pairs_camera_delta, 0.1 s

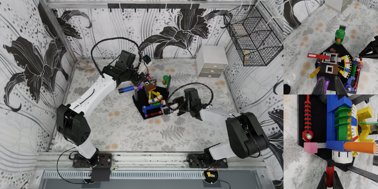R 174 62 938, -55 -3 83, -20 -97 -16, 11. L 11 -93 818, 58 0 82, 59 69 -42, 16. Camera 903, -1 -52 -86

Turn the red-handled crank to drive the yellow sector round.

R: position x=+0 y=+0 z=+8 rotation rx=+0.3 ry=-0.3 rz=-0.6 grip=-11 | L: position x=+0 y=+0 z=+0 grip=+1
